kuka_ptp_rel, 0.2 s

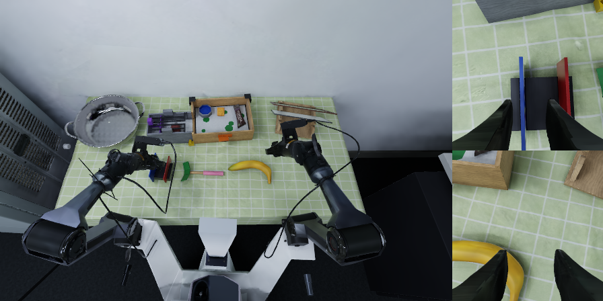R joints 10 64 -41 2 39 -4, 277 -243 169, 52 11 -85, 22 -98 1, 35. L joints -14 64 -30 0 33 -6, 241 239 113, 44 -8 -90, -15 -99 1, 26. Camera -142 -29 938, 46 -2 -89, 0 -100 2

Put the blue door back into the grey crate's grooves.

R: GRIP(35.6)
L: PTP_REL {A1 -0.19, A2 -0.14, A3 0.07, A4 1.59, A5 0.02, A6 -2.48}
L: GRIP(25.6)
